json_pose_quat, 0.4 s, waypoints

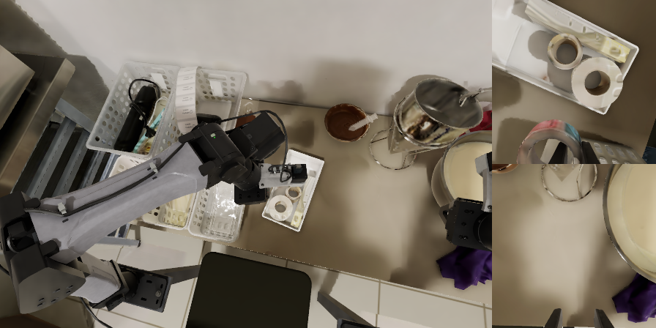R 273 -336 203, 41 0 -91, 0 -100 0, 26. L 279 11 113, 2 -28 -96, -97 -22 4, 12. Camera 140 -34 671, 33 16 -93, 20 -98 -10
{"right": {"position": [0.273, -0.336, 0.203], "rotation": [0.002, 0.978, 0.001, 0.210], "gripper": 0.026}, "left": {"position": [0.279, 0.011, 0.113], "rotation": [0.104, 0.775, -0.616, 0.098], "gripper": 0.012}}

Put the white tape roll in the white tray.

{"right": {"gripper": 0.027}, "left": {"position": [0.353, -0.091, 0.109], "rotation": [0.111, 0.781, -0.598, 0.143], "gripper": 0.007}}
